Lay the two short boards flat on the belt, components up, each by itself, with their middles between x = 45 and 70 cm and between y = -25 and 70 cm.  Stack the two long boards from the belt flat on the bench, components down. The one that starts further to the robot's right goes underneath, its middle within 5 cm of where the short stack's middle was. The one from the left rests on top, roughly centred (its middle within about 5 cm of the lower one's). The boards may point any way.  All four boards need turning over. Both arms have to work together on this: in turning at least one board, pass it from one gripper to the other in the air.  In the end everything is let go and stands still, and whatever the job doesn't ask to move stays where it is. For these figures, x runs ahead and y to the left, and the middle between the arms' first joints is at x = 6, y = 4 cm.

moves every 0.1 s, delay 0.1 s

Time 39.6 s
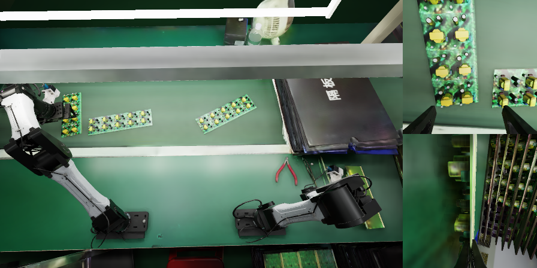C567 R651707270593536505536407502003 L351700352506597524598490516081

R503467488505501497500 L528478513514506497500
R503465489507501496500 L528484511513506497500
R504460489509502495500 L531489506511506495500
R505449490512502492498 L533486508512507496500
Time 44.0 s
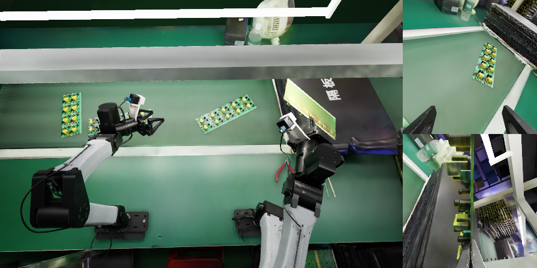C567 R580644323530513594548412497003 L454684346574538555567462436081

R462473507513489512498 L539480495514509492500
R468474505512491511498 L533484495512508493500
R469476504512492514498 L534485494512508493500
R471478503512493517498 L536488493512508492500
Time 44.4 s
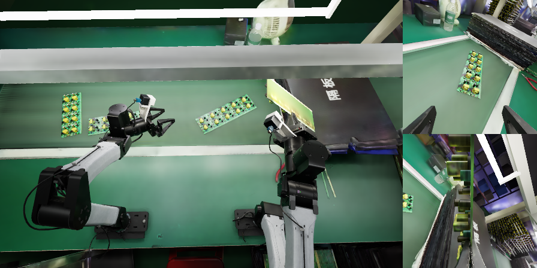C567 R566644326514513598558419502003 L466679344582526551558467425081

R476479502511495515498 L532490493510507493500
R476485503510495518498 L534489493511507492500
R477491504508496520498 L534486493512506492500
R481492503507497518498 L529488494510505492500
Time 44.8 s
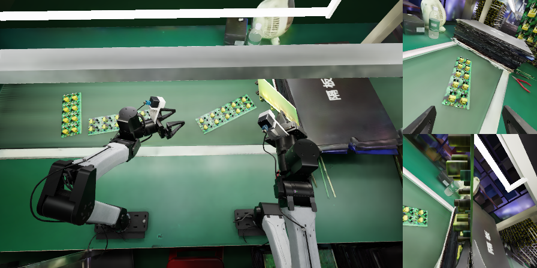C567 R558643327506512599568427505003 L476677341587518545549469419081

R481495503506497520498 L532488491511505492500
R481496502505498522498 L532487490511505491500
R484493502506498520498 L527489492510503492500
R483495502505499522498 L529488488510504491500
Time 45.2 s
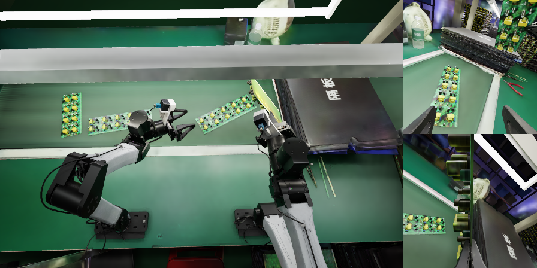C567 R551648329498515599579440511003 L488675338592509539540472412081

R483496502505500523498 L530486487511504489500
R484493501505499521498 L526488488510503490500
R483495501504499523498 L525488487509503490500
R482495501503500526498 L522485487510502489500
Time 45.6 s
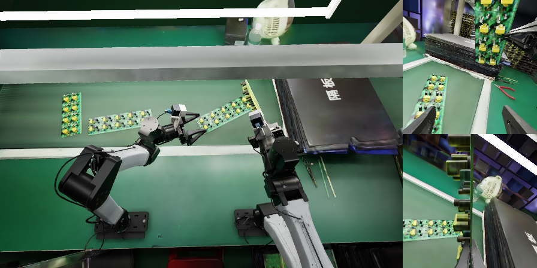C567 R545653330493519598588455515003 L498674333595500532531476408081

R477498500502500529498 L514486492508501491500
R475499500501499531498 L507489496506500493500
R476497500501500532498 L499489501505498495500
R477495500501501532498 L497491503504497496500
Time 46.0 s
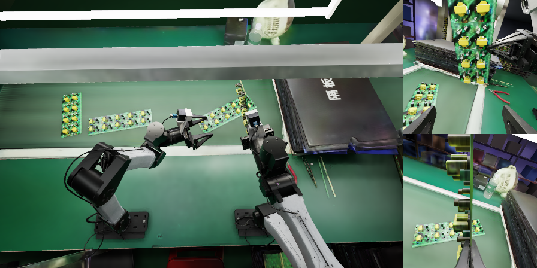C567 R536659330485524596596480520003 L504671329596493528526479406081

R476491499501501531498 L498494503503497497500
R479488499502501529498 L498496503502498497500
R483486500503501525498 L498497502502498498500
R491484500504502519498 L499499502
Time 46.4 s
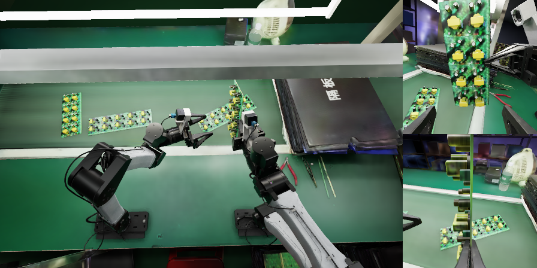C567 R528662329478526594598504522003 L503670330595490529526480406081

R492484500505502516498 L499500501
R492483500505502515498
R491484500505501514498 L500502500
R491485499504501514498 L500503500
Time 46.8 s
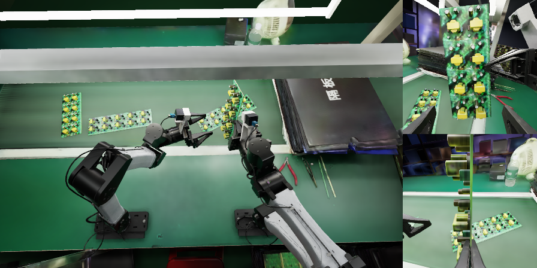C567 R525663329476525594597515521003 L503669330595489530527481406081

R494484499505501512498 L500503499
R493484499505500512498 L500503500
R493485500505500512498 L500502499
R495485500505501510498 L500502499
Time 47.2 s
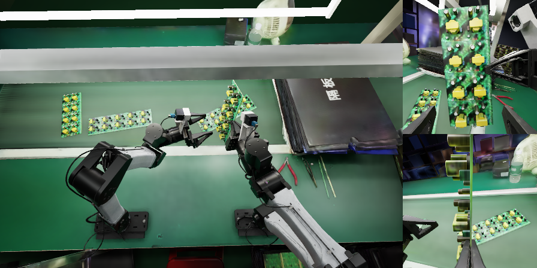C567 R524663329474525593595523521003 L503669330595489530527481406081

R496484500505500508498
R498483500506501506498
R499483500506501506498
R499483500506501505498
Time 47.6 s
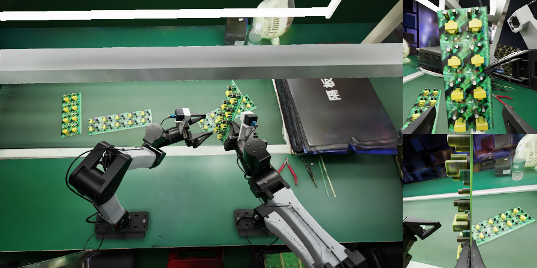C567 R523663329473525593595525521003 L503670330595489530527481406081

R499483500506501505498
R500484500506501504498
R501486500505501503498
R501490500504500502498
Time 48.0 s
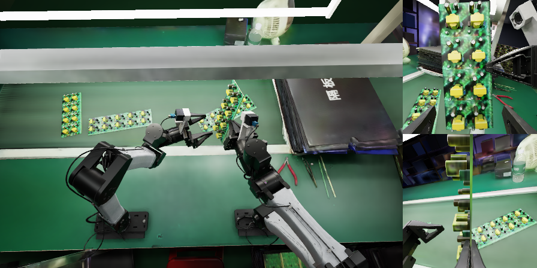C567 R522661329473522594594527521003 L503670330595490530527481406081

R500495500
hold
R500502500
R500503500
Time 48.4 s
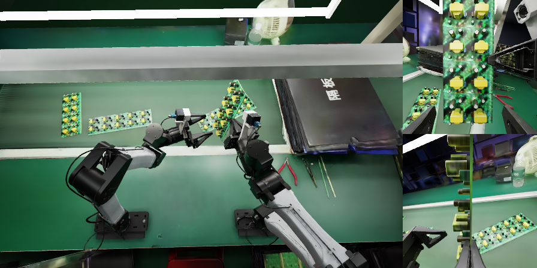C567 R522659329473518594593528522003 L503670330595490530527480406081

R500503500
R500503500
R499503500
R499502500
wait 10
L509498504
L517496507
L521495510
L522496511500498499500
L518502512
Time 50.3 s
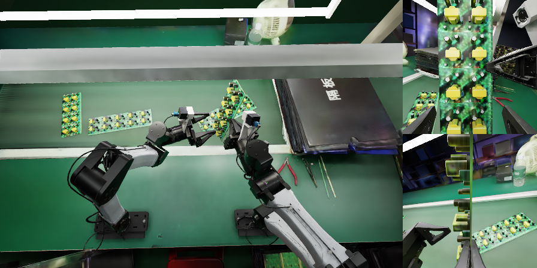C567 R522659329472518594593528522003 L507668330595489529526481405081

L513504511
L511502511
L511500510
L512500509
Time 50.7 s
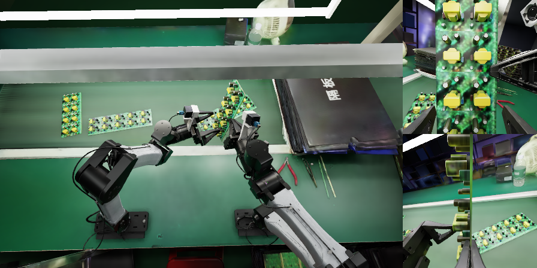C567 R522659329472518594593528522003 L511668332595489530527480406081

L512501509
L512502509501498500500
L509502508
L507502506
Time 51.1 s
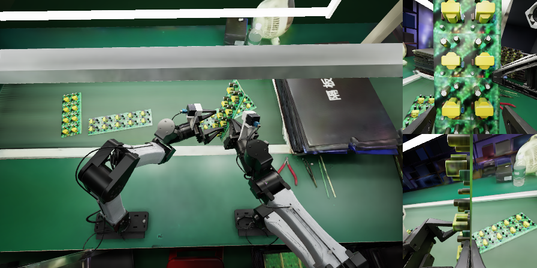C567 R522659329472519594593528522003 L513668333595489530528480406081

L505501505
L504501505
L504501505
L504501505
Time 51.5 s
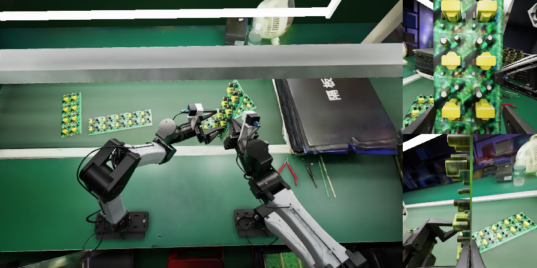C567 R522659329472519594593528522003 L514668334594489531528480406081

L503501504
L502501502
hold
hold
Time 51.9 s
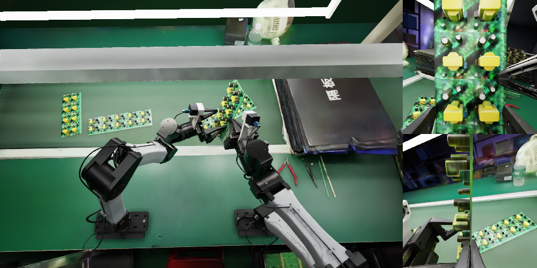C567 R522659329472519594593528522003 L515668334594489532529481406081

hold
hold
L500500500500501500460
L500500500500500500460
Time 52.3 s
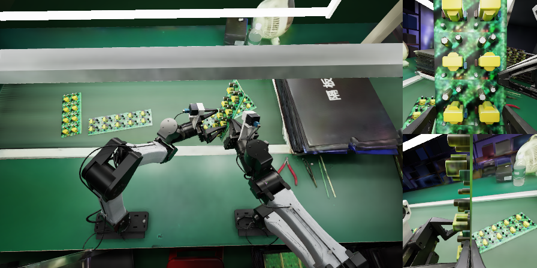C567 R522659329472519594593528522003 L515668334594489531529481406074

L500500501500500500460
L499500501500500500460
L499500501500500500460
R500500500500500500528
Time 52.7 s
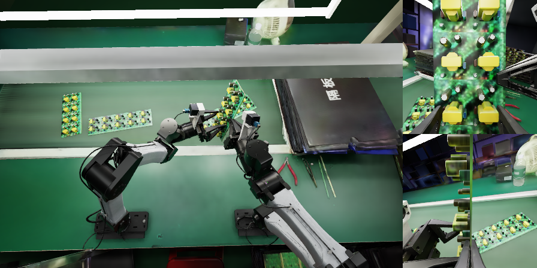C567 R522659329472519594594528522003 L515668334594489531529481406066

R500500500500500500528
R500501499500500500520
R501503499 L499491499502500498490
R501504499 L499487498504500497490
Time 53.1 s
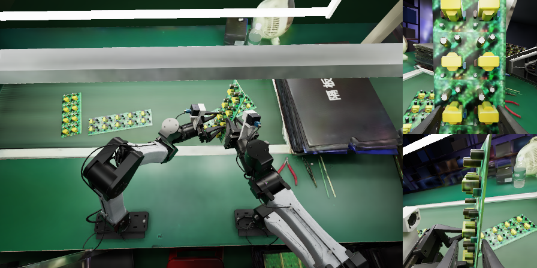C567 R522658329472517595593528522029 L515672335595492532529478407066

R501505499 L499487498504500497490
R503503488 L489486504503500498490
R506501477 L480487511502499500490
R509501473 L478490519500499504490
